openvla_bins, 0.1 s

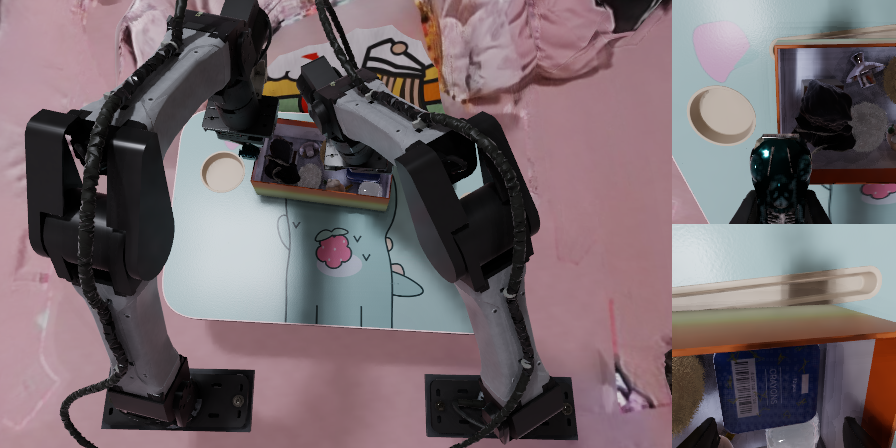R 51 -105 827, 21 17 96, 97 9 -23, 71. L -136 -135 758, 0 28 96, 99 14 -5, 28. Camera 819, 0 -28 -96

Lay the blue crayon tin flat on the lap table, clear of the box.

128 129 132 128 127 128 196 128 128 130 127 128 127 61
